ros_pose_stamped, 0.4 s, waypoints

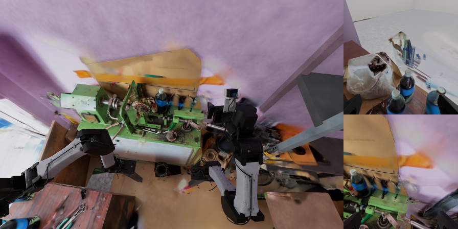R 230 -241 515, 92 16 -36, 18 -98 0, 93. L -261 632 398, -58 78 -23, 80 59 0, 93. Camera -149 -46 1033, 51 2 -86, 8 -100 2
right_pose: {position: {x: 0.2300, y: -0.2408, z: 0.5149}, orientation: {x: -0.822, y: -0.074, z: -0.562, w: 0.050}}
right_gripper: {position: 0.0931}
left_pose: {position: {x: -0.2608, y: 0.6321, z: 0.3985}, orientation: {x: -0.352, y: -0.702, z: -0.280, w: 0.552}}
left_gripper: {position: 0.0929}

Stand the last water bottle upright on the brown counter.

right_pose: {position: {x: 0.2301, y: -0.2408, z: 0.5148}, orientation: {x: -0.822, y: -0.073, z: -0.562, w: 0.050}}
right_gripper: {position: 0.0934}
left_pose: {position: {x: -0.2515, y: 0.6278, z: 0.3806}, orientation: {x: -0.371, y: -0.727, z: -0.263, w: 0.514}}
left_gripper: {position: 0.0943}
